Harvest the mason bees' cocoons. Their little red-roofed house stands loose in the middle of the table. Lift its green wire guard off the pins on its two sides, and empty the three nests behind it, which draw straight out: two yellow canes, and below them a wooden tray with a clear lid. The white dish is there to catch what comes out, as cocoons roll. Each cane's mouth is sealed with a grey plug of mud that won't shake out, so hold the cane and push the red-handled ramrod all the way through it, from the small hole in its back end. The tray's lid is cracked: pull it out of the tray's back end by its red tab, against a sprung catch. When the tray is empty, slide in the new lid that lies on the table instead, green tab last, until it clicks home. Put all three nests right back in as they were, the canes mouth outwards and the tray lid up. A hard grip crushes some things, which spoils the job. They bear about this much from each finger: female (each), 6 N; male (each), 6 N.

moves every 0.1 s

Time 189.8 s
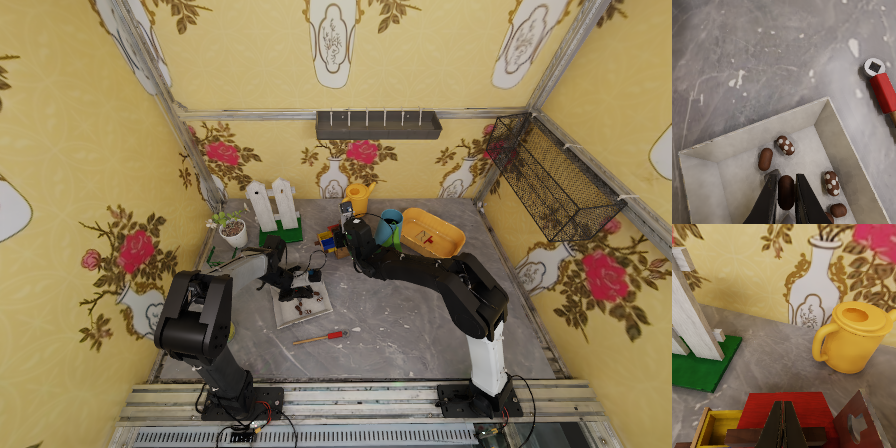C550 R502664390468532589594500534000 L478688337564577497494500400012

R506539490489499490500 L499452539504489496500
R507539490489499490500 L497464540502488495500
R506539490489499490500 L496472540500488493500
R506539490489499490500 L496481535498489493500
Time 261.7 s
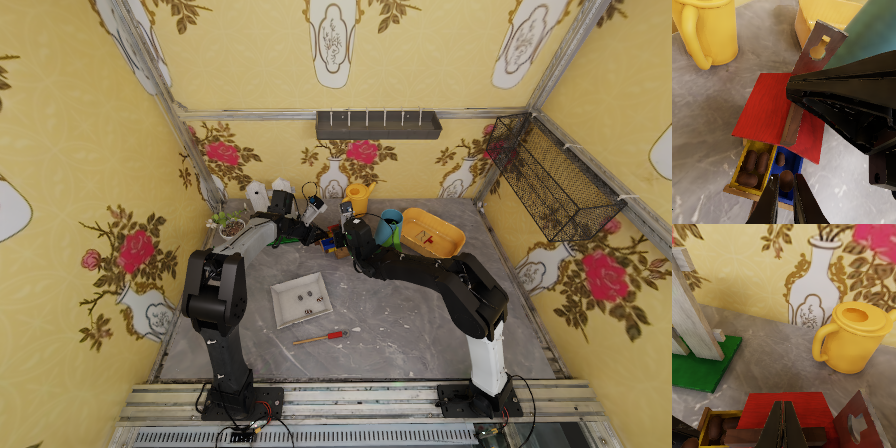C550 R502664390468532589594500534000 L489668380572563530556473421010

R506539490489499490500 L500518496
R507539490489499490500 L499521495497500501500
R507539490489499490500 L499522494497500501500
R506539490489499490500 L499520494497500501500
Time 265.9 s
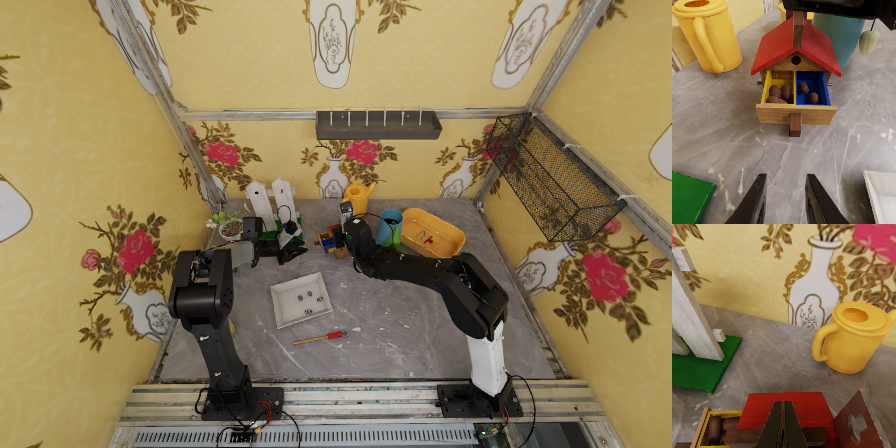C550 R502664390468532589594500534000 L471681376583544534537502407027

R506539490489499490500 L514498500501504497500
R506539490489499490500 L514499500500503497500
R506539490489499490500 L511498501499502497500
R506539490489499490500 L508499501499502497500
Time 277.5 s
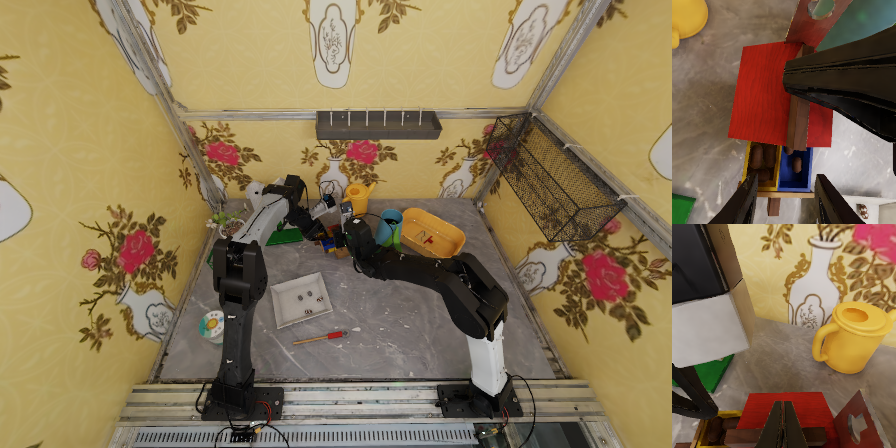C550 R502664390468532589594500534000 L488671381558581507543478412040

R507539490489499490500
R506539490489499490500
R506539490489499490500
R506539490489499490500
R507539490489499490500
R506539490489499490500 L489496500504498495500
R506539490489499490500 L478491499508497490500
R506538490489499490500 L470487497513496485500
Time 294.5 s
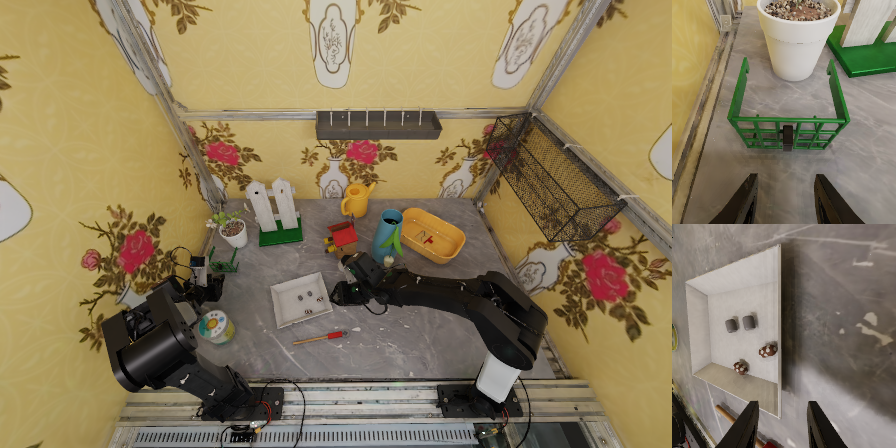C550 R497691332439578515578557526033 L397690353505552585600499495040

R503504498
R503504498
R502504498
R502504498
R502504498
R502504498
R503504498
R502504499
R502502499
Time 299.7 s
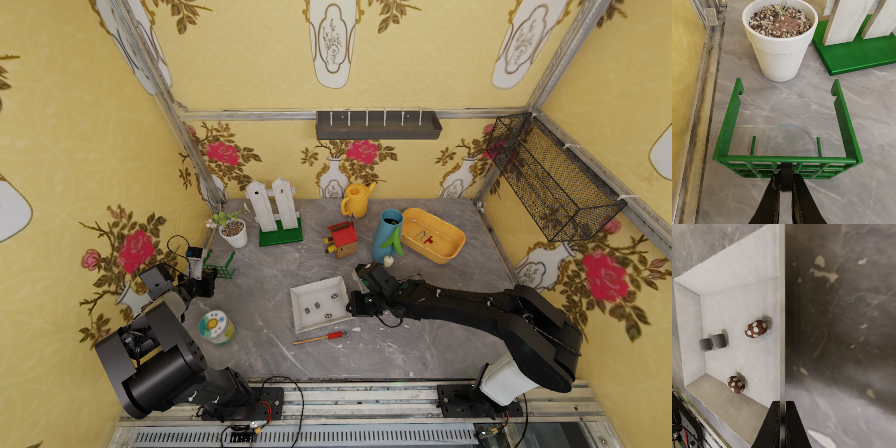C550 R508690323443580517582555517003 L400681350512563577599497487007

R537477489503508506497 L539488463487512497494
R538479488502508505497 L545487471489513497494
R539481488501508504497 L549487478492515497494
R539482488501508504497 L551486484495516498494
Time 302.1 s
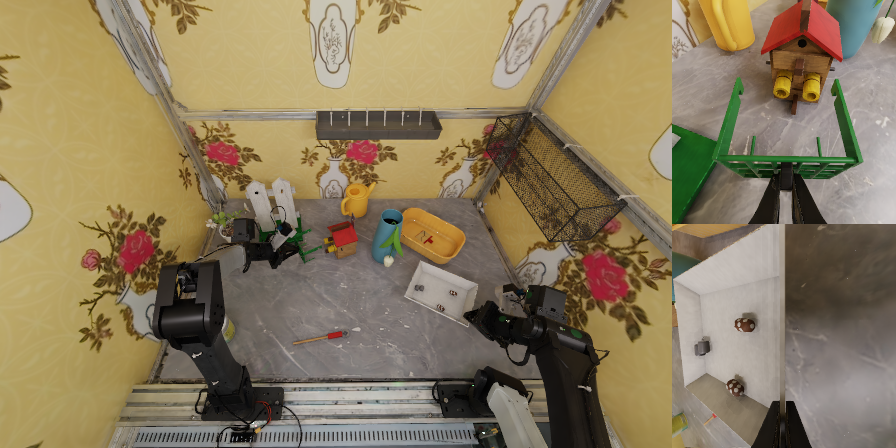C550 R587673312468580551570556456003 L464679371574554541548501412007

R514484534508509503497 L523512517503518497494
R515484542509512502497 L521514509500517497494
R516484548509514501497 L519514504498517497494
R515485551509515500497 L517512502497516497494
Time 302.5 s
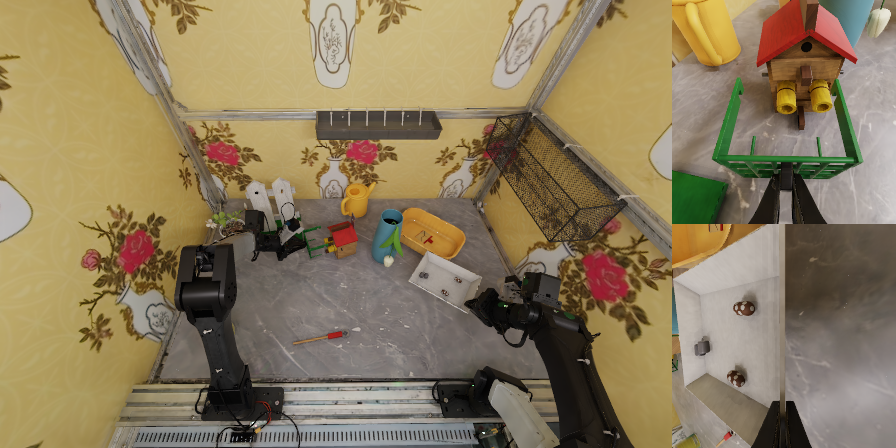C550 R592675322472580553563557447003 L470684380581551529532504405007

R516484555510515500497 L512508497497512498494
R517484557510515499497 L509505489496508498494
R516485557510515499497 L506502486495505498494
R516485558510514499497 L505500489496503498494
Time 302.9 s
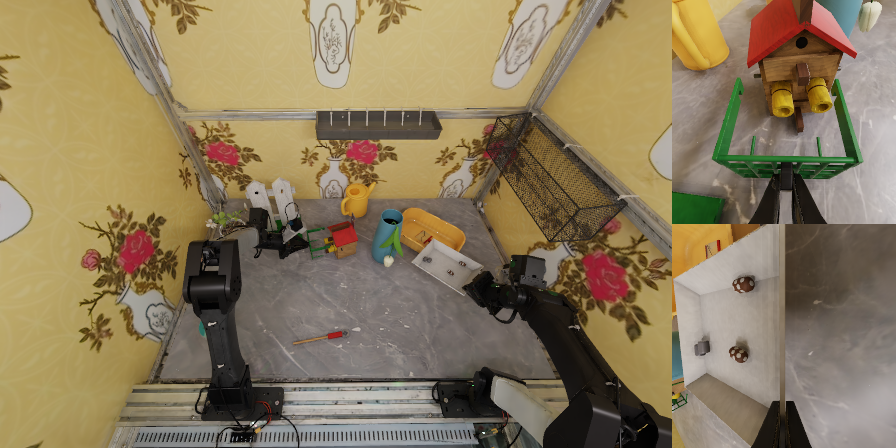C550 R595676334479581555557556439003 L472685381583551524525504403007

R516484558511514499497 L504500491496503498494
R516483557511513499497 L504500492496502498494
R517483557511512499497 L504500494497502498494
R518484555511511500497 L503500496
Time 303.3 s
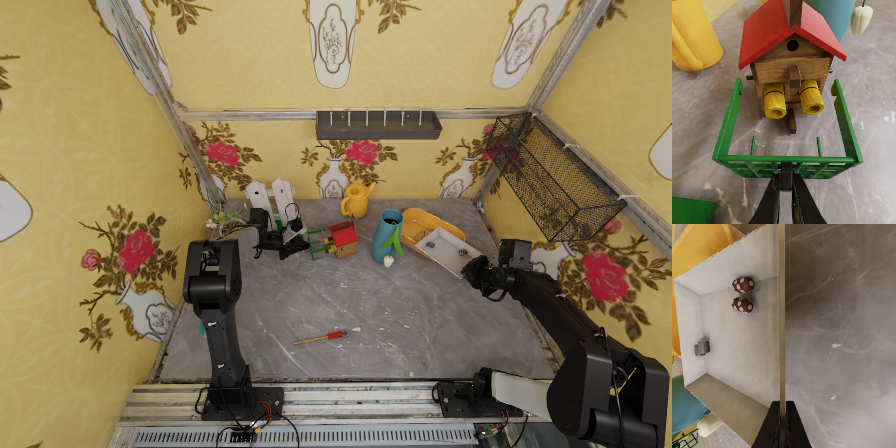C550 R600678350487581557549555433003 L473685379584550521524502403007

R517484550510510500497 L501501498
R513483539510508500497
R512483533509507500497
R511483528508506500497
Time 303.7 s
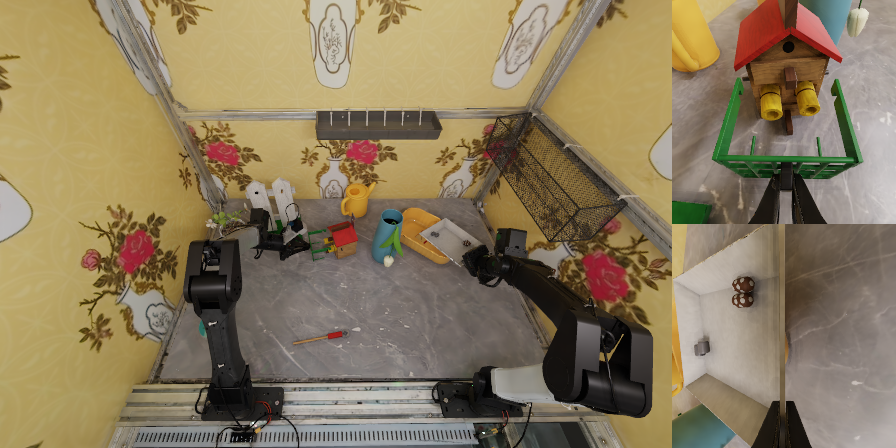C550 R603679358492580559544556430003 L473685379584550520523501403007

R511483527508505500497
R510484525508504499497
R509484521508504499497
R510485520507504499497
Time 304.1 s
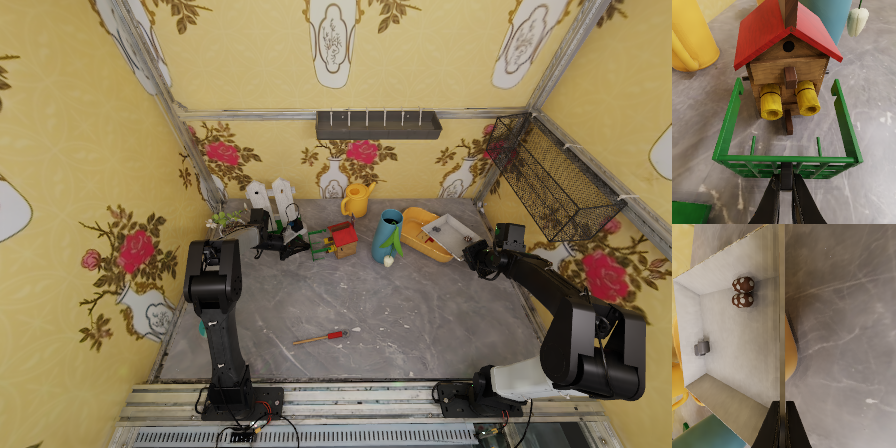C550 R605679364494579561542557430003 L473685379584550520523501403007

R510485518507504499497
R510486518507504499497
R510486517506503499497
R509486515506503499497
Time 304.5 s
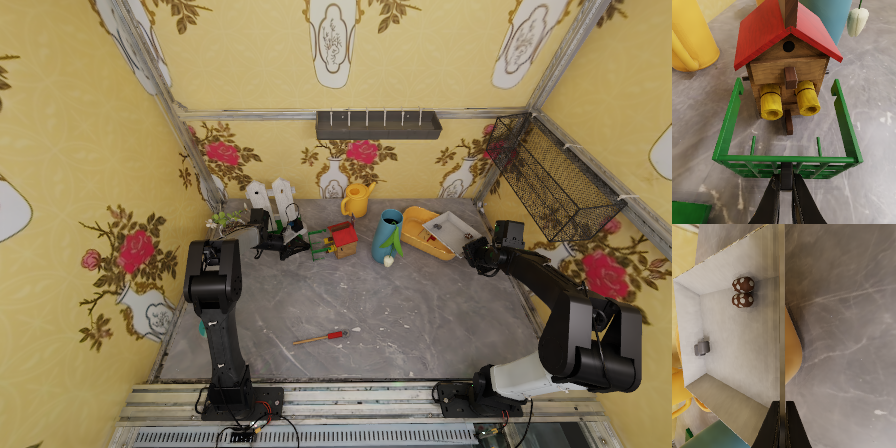C550 R606679367495579561541558429003 L473685379584550520523501403007

R507486512506502500497
R505487509506502500497
R505487509506502500497
R505487509506502500497
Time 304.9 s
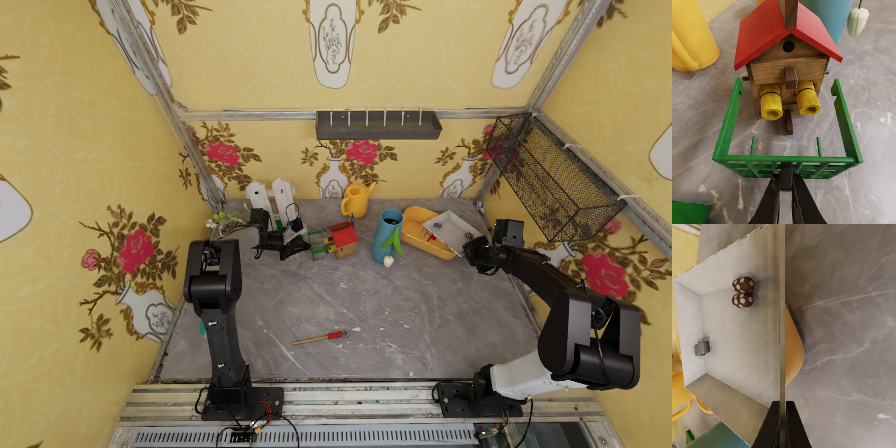C550 R607679367495579562541558429003 L473685379584550520523501403007

R505487509506502500497
R504487508505501499497
R503488507505501499497
R501491505504500499497
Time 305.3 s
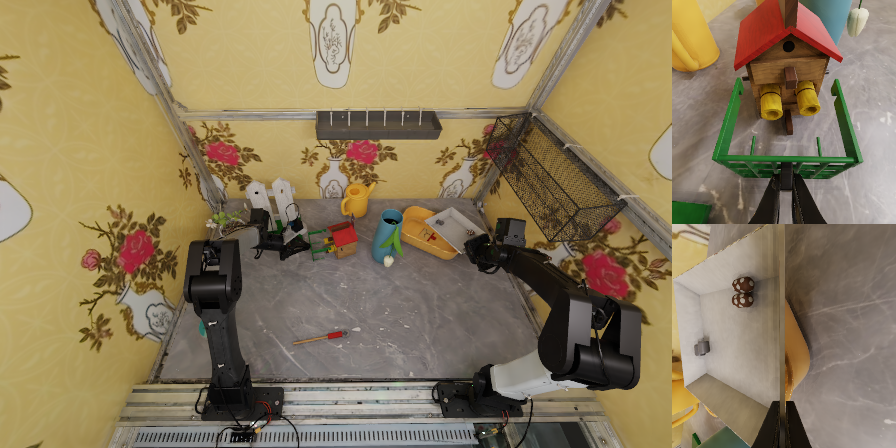C550 R608677369496577564539560430003 L473685379584550520523501403007

R501494503
R500496500
R500497499
R499497499
R499497499
R499497499
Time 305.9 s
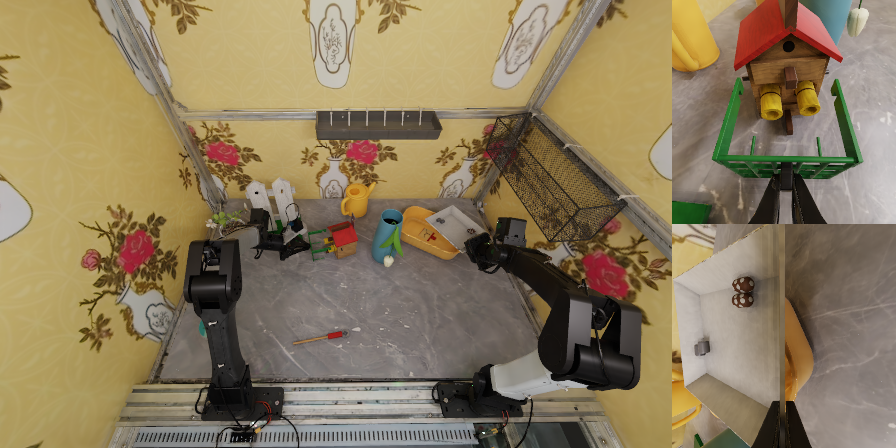C550 R608676370497576565539561431003 L473685379584550520523501403007

R499497499
R499498499
hold
hold
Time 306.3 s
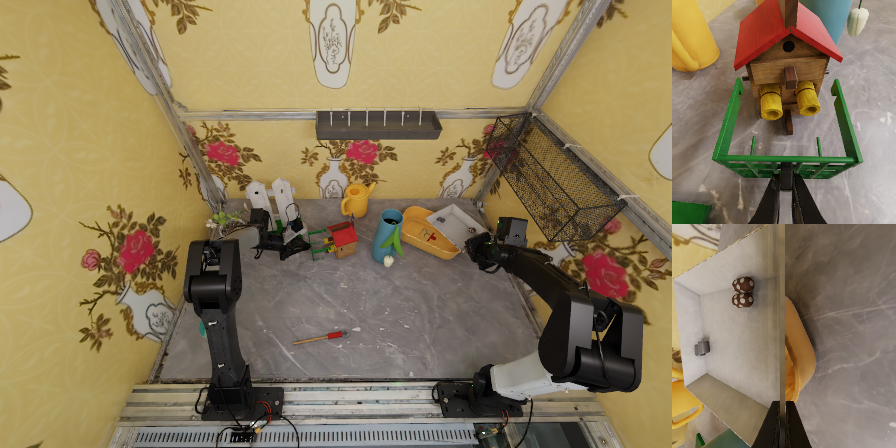C550 R608675370497575566540561432003 L473685379584550520523501403007

R500502499
R500502499
R500502499
R500502499
R500502499
R500502499
R500502499
R503502502 L503500501
R506502505 L505500501
R508502507 L506500502499499500494
R509502509 L507501502
R507505509 L507502502
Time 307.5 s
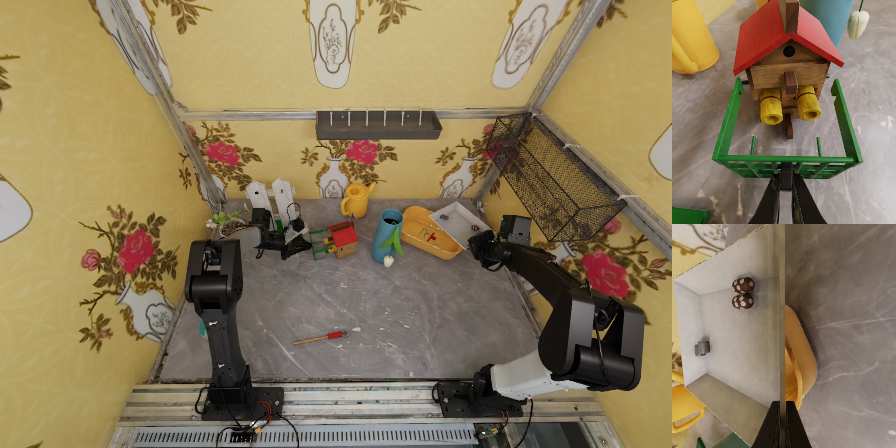C550 R611673371498574567540562432003 L474685379584550520523500403007

R504508507497499502497 L505502502
R501508505497499502497 L505502503
R499508503497499502497 L506503503
R498507502498499502497 L505502503
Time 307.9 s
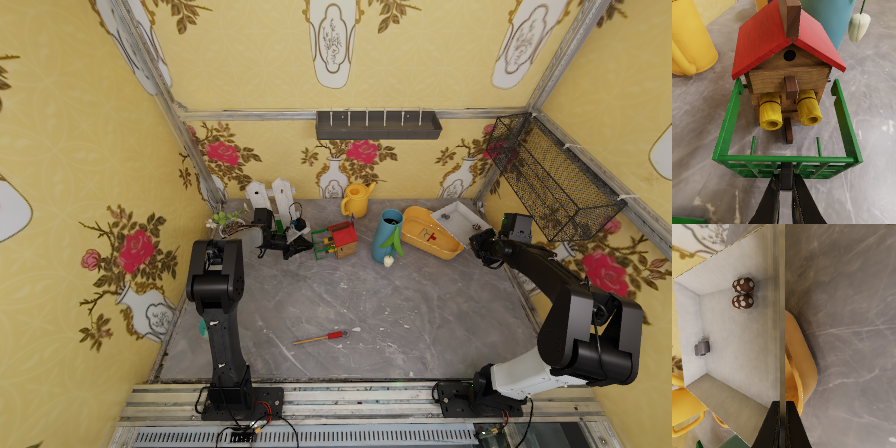C550 R612674372499575566540561432003 L476685379585549520523499403007

R498508502498499502497 L503502503
R498507502498499502497 L501501503
R498506502 L499501503
R499504501 L499501502
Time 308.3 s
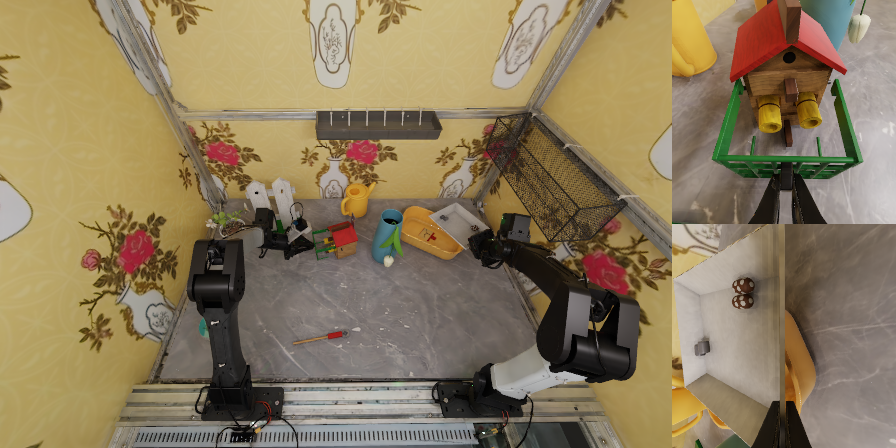C550 R612675373497576565539561431003 L477685380585549520523499403007

L500501502
L500501502
hold
hold
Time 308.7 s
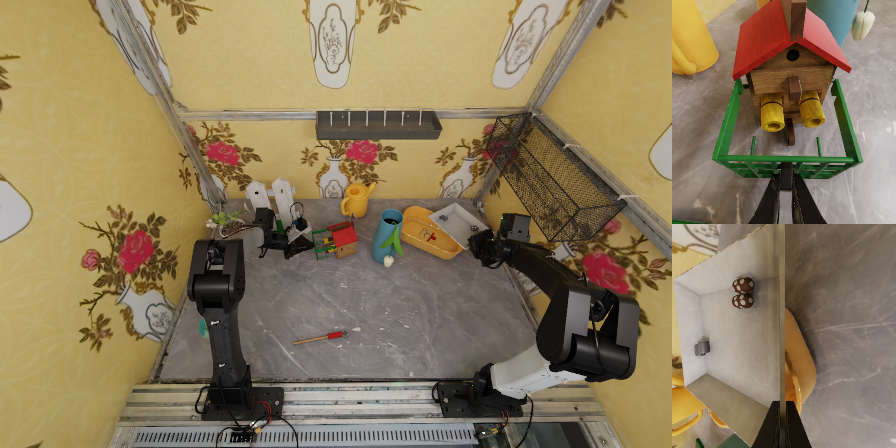C550 R611676373497576565539561431003 L476686380584550520524500403007

hold
hold
R491496494499505496497 L504500498500501499494
R481491488497511493497 L507500497500502499494
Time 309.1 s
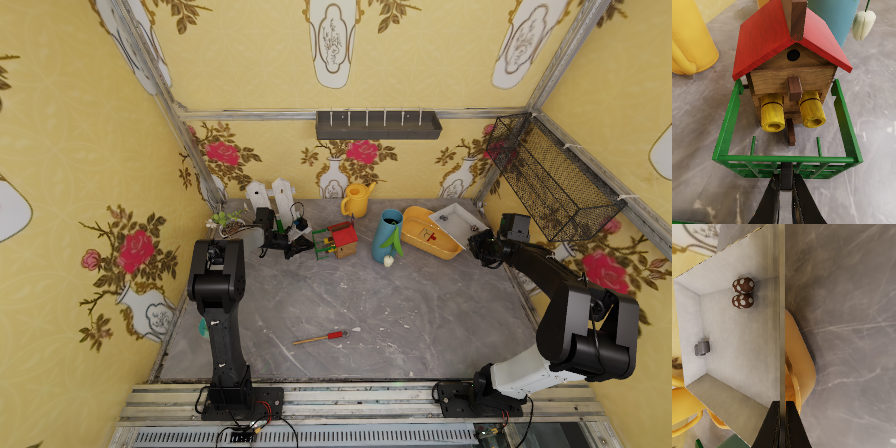C550 R611676373499577564539560430003 L477686380584550520524500403007

R475487482496517490497 L510500496500503499494
R473484476495520489497 L512500495500503499494
R481484474494523487497 L511500496499500500494
R489488473492526485497 L511500497499496500494
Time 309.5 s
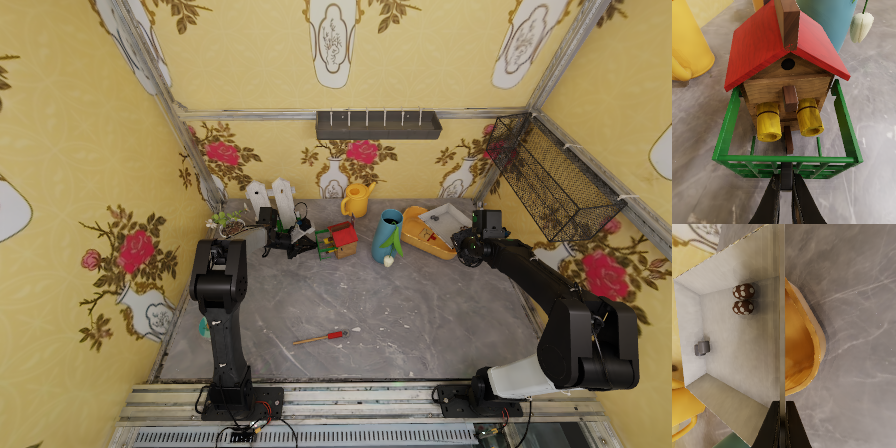C550 R599672370509578562538554425003 L479686380584550520522501403007

R493485477491525482497 L511500496498494501494
R496478481492524480497 L509499495498491501494
R501478485490521478497 L508493496499490502494
R506484484487519477497 L508493496499489502494
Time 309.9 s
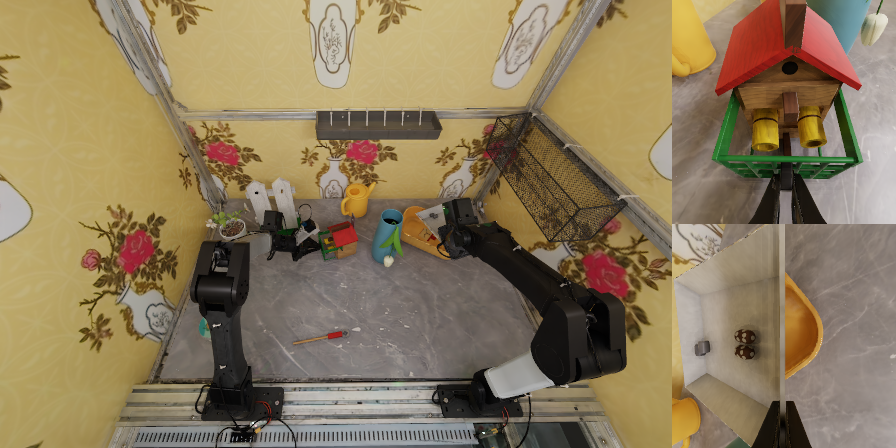C550 R591664368529579554533545417003 L483687380583551524529499404007

R512488483485514476497 L505493498500492502494
R516488483485511476497 L502493498500495501494
R518486484486506476497 L500492498
R518485487486503476497 L499492497
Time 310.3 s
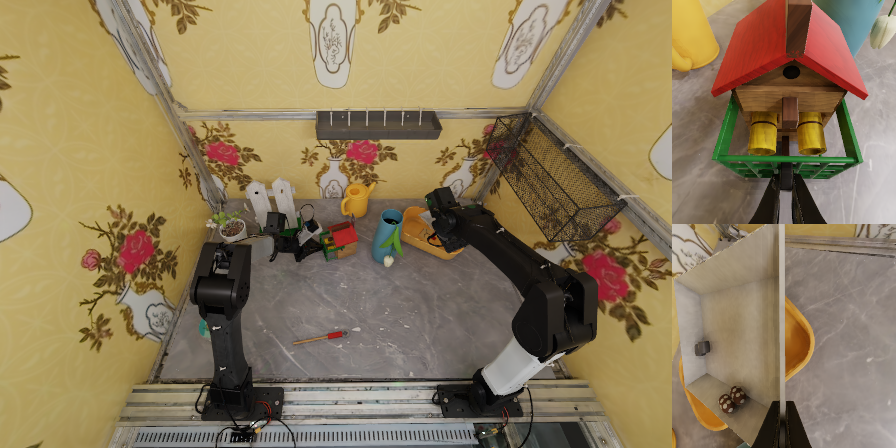C550 R590660369546578542534528410003 L484688380580553527534497406007

R518485490487500476497 L499492498
R518485493487498475497 L499492498
R518485494487496475497 L499492498
R517484495487494475497 L500492499
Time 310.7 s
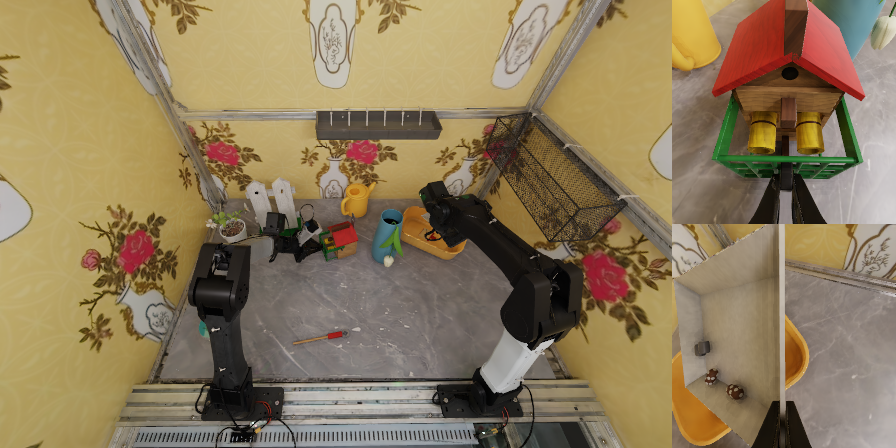C550 R592656371556574537540515410003 L484687379580553529535498406007

R516484497487493475497 L500494499
R515484498488493475497 L500498500
R514484501488492473497
R513484502488491472497
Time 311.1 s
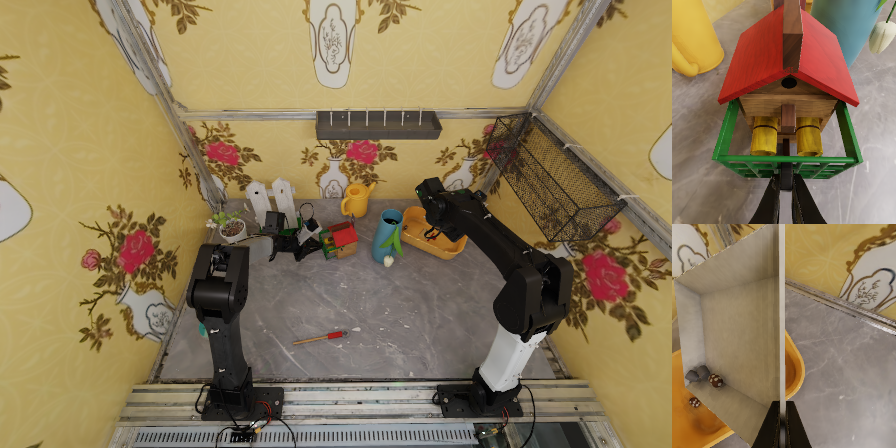C550 R594653374563568537550501413003 L484685379580553529535499406007

R510483503488490471497
R508482503489490470497
R503482504490491470497
R501483505492493471497
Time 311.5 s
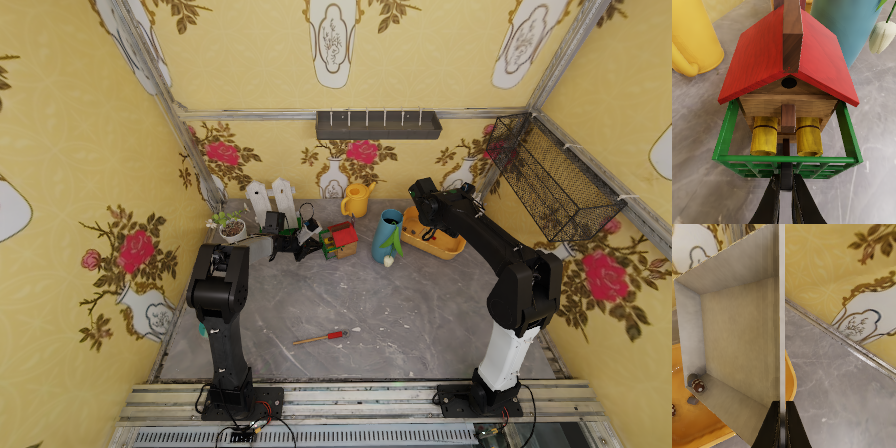C550 R594650377571559539558482421003 L484685379580553529535499406007

R501485504494495475497
R501486501495498478497
R501486499497499480497
R500487498497500481497
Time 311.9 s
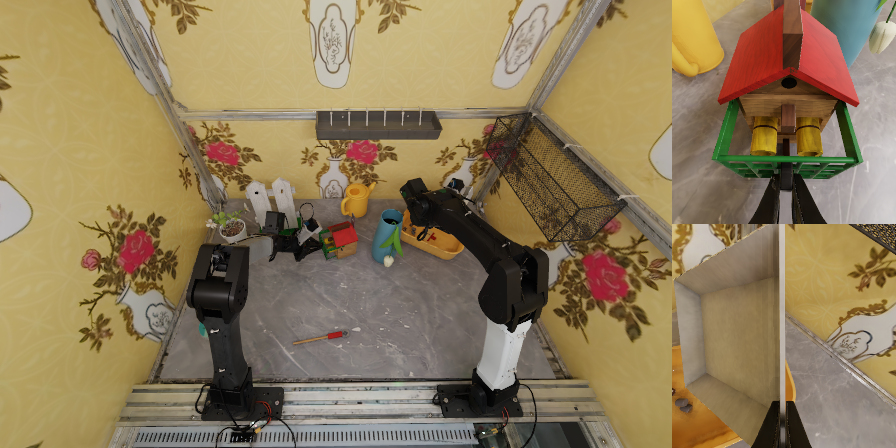C550 R592649379576551541560472425003 L484685379580553529535499406007

R499489496496500481497
R499490496496501481497
R501490495496501483497
R503491493497501485497
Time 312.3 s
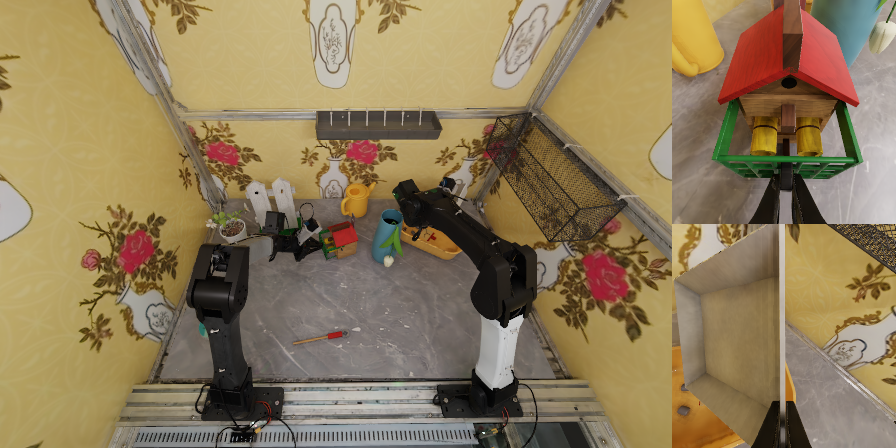C550 R589648381578546541559466426003 L484685379580553529535499406007

R506490492498502487497
R506490492499502488497
R506491492499502489497
R505492493499501490497
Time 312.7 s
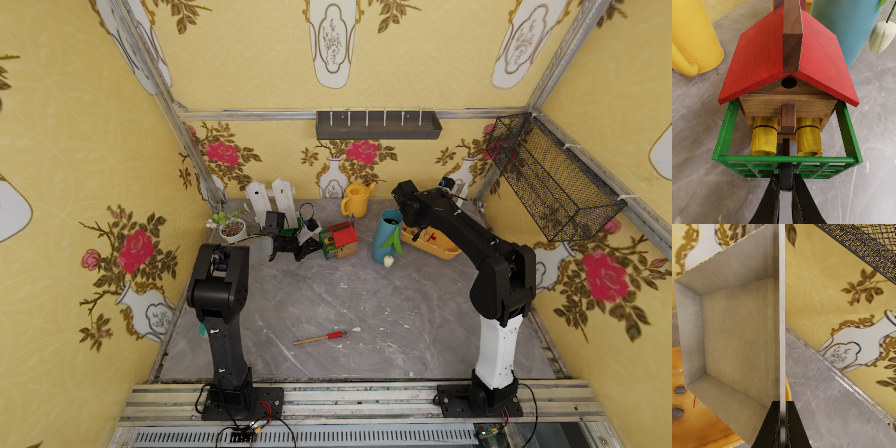C550 R590647380580544541557464427003 L484685379580553529535499406007

R504493494499501491497
R504495495500501493497
R504497496500501494497
R503500497500501496497
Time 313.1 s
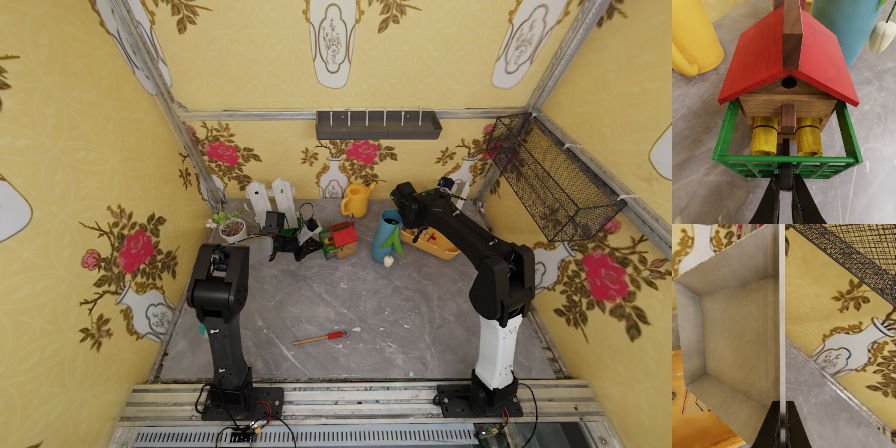C550 R591646379583539540555460426003 L484685379580553529535499406007

R502501498
hold
hold
hold
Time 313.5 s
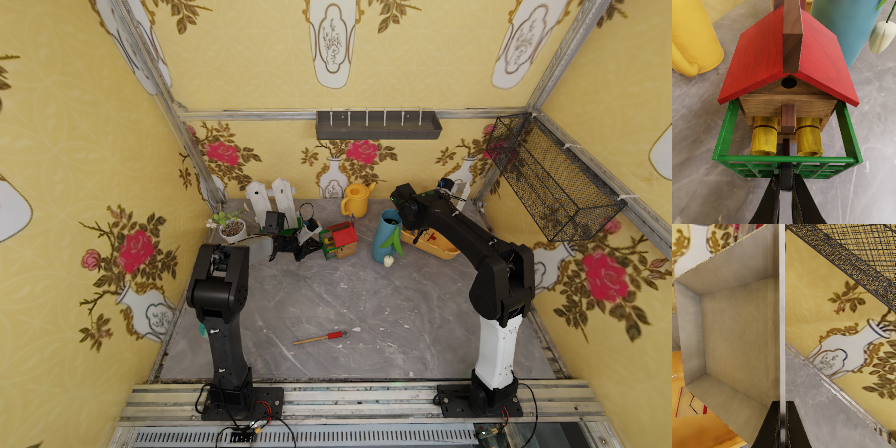C550 R591646379584537540553459426003 L484685379580553529535499406007

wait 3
R508499497502502509497 L500504500500500501494
R517498493505503516497 L501507500
R518498489507506523497 L501510501501499502494
R518493486511508527497 L500513501
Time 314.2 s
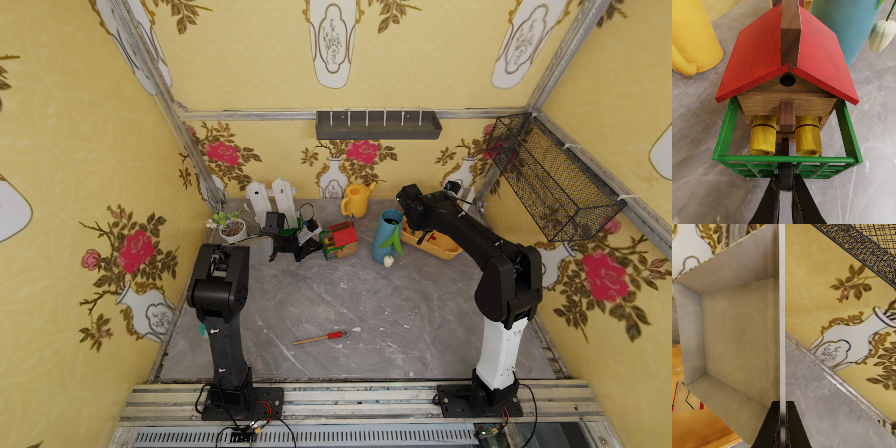C550 R595648377581545537554464424003 L484686379580553529535499406007

R510489486514510528497 L500514502
R502493484514511528497 L500515502
R497500482513512528497 L500512502
R494503481512512528497 L500509502
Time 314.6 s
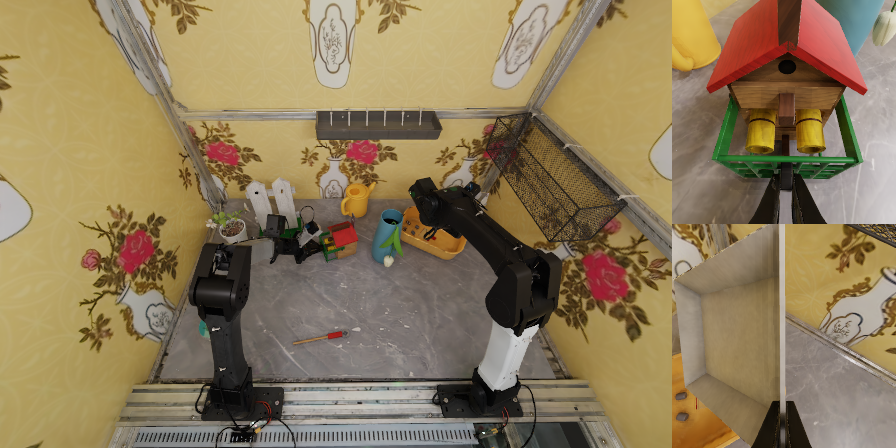C550 R597648373574558534551486415003 L484689379580552530535500406007

R494505481514513528497 L500506502
R493507479514513527497 L500506502
R492511481515512527497 L500505502
R490513485517511528497 L500505502
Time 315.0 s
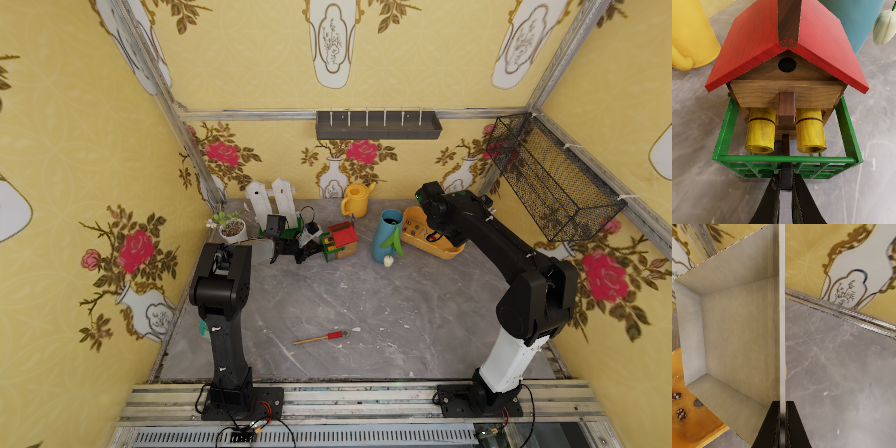C550 R596653366565569532540504409003 L484689379580552530535500406007

R492516489519508528497 L500505501
R493517492520505529497 L499504501
R495507485518496525497 L499504501
R494495478517489522497 L499504501
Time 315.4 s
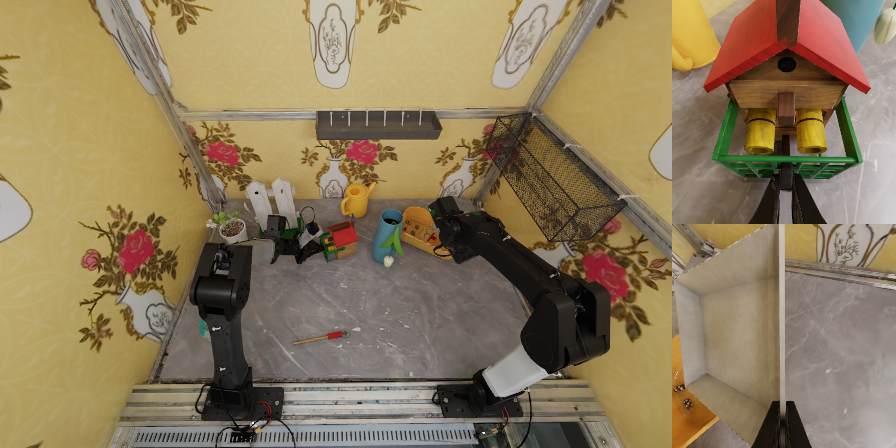C550 R597661357553577536532521408003 L485689379580552530535500406007

R492486481515486517497 L499504501
R491481480513482515497 L499503501
R491483478511480513497 L499503501
R492489473508479512497 L499503500
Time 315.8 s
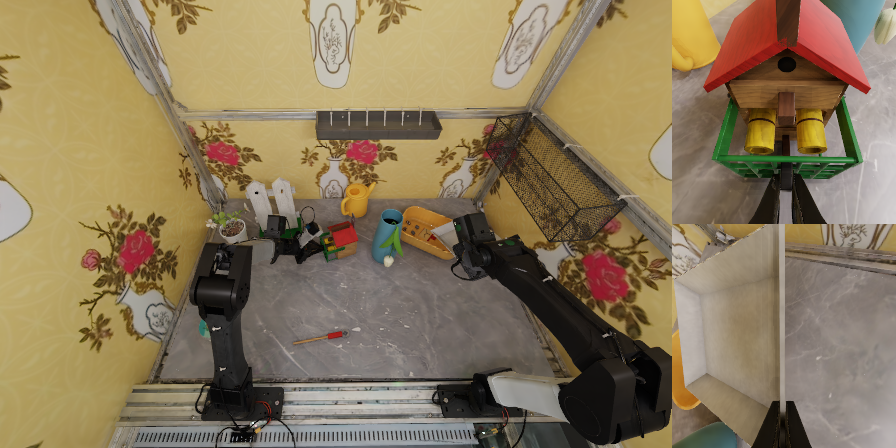C550 R598658346539578549539534414003 L485689379580552530535500406007

R492492470507478512497 L499503500
R491494470507476512497 L499503500
R490497473506476511497 L499503500
R489504473505475511497 L499502500
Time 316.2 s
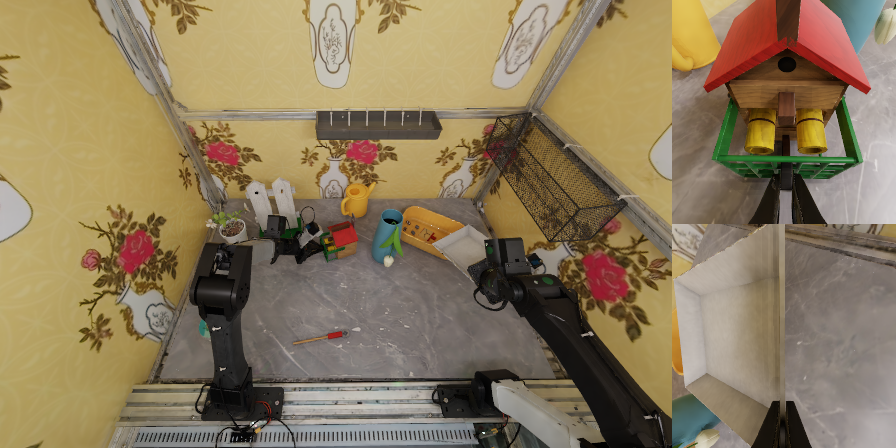C550 R600659334527579555545540420003 L485689379580552530535500406007

R488509474505474512497 L499502500
R487514474504474512497 L499502500
R486518478505474512497 L499502500
R485521483506473512497 L499502500
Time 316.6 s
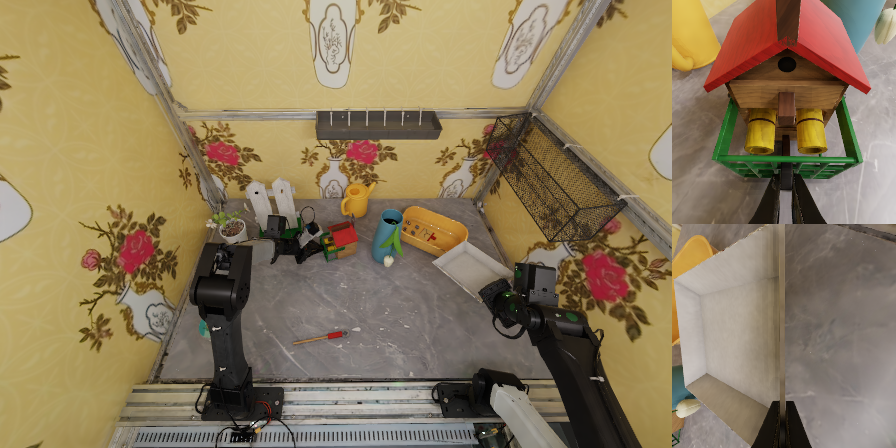C550 R603667322511582557551544426003 L485689379580552530535500406007

R486524486506473512497 L499502500
R486526492508474512497 L499502500
R485525498510474511497 L499502500
R486524503512475511497 L499502500
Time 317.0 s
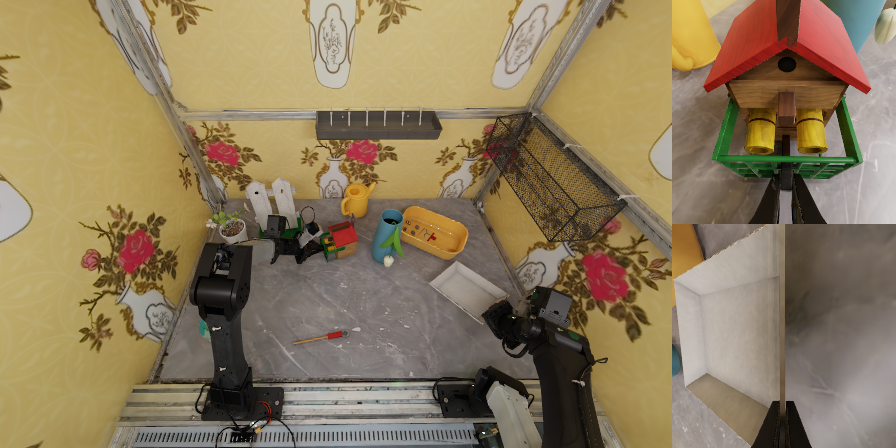C550 R604679314497585553552546428003 L485689379580552530535500406007

R489521510514476509497 L499502500
R491517515516479508497 L499502500
R492512518517481506497 L499502500
R494505520518484504497 L499502500
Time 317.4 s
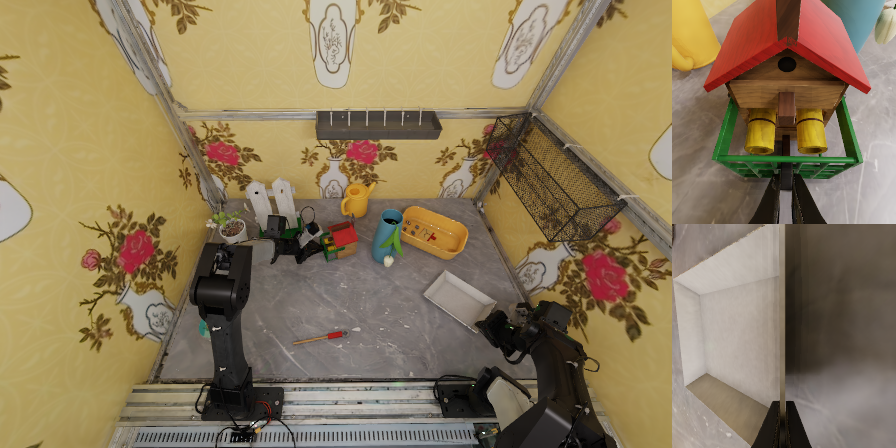C550 R603692312481583552555553436003 L485689379580552530535500406007

R495503516516486503497 L499502500
R494499513513489503497 L499502500
R493496510511491502497 L499502500
R491493508509493502497 L499502500
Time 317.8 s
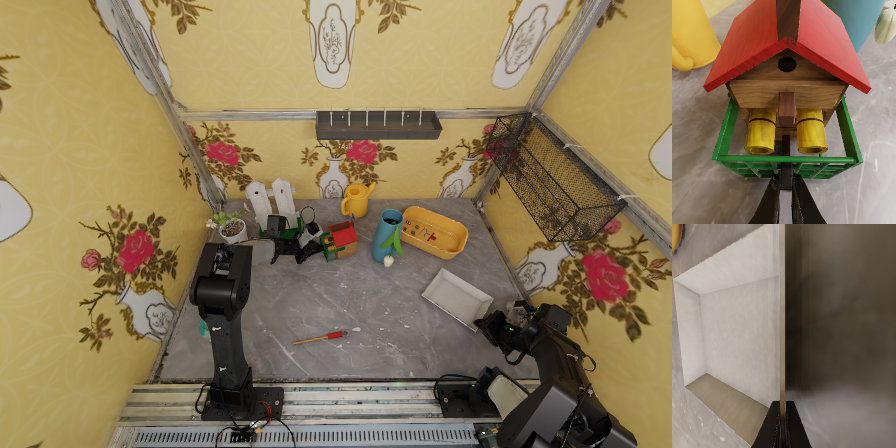C550 R604694314478580556559556442003 L485689379580552530535500406007

R491497507508494503497 L499502500
R491500506508494503497 L499502500
R491502506507495503497 L499502500
R491503505507495503497 L499502500
